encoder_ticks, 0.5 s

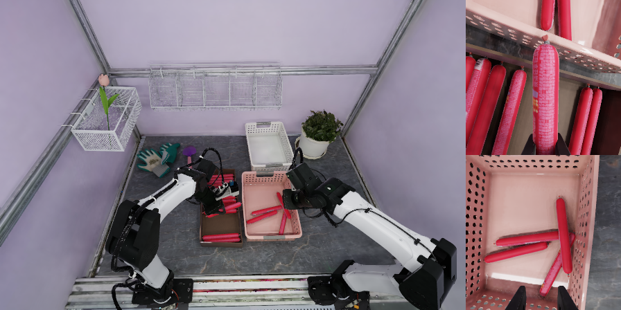R joints 36 74 64 -55 6 32, 256 -142 158, 40 17 -90, 7 -99 -15, 28. L joints -24 94 66 -53 28 44, 256 101 86, -7 -48 -87, -93 -28 23, 16. Camera -113 67 870, 64 -1 -77, -2 -100 0
2459,2892,2776,1424,2119,2407,28,1774,3123,2797,1447,2364,2548,16

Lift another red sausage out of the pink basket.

2496,2954,2822,1323,2236,2305,28,1735,3066,2775,1424,2239,2694,10
